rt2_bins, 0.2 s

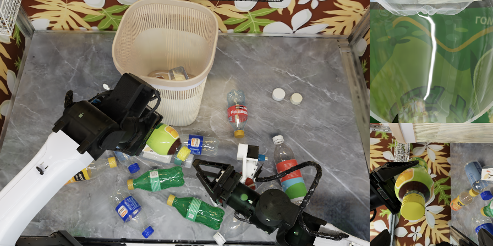R 183 -14 221, 58 81 -10, 1 -13 -99, 86. L 276 103 236, 38 -27 -88, 71 -53 47, 57. Camera -20 20 912, 42 0 -91, 2 -100 1

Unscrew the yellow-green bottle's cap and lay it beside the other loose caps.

0 128 128 128 127 128 128 24 128 128 128 128 128 128 210
